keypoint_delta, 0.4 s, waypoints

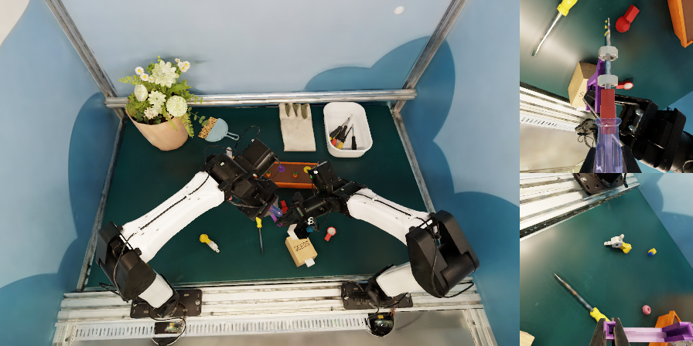R 67 801 287, -83 50 -24, -53 -59 60, 7. L 36 720 298, 47 88 0, 58 -31 75, 18. Camera 935, 1 87 49, 100 -1 0

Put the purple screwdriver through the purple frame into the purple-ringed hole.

R501503500495494503503502494 L500500500491505485512494512
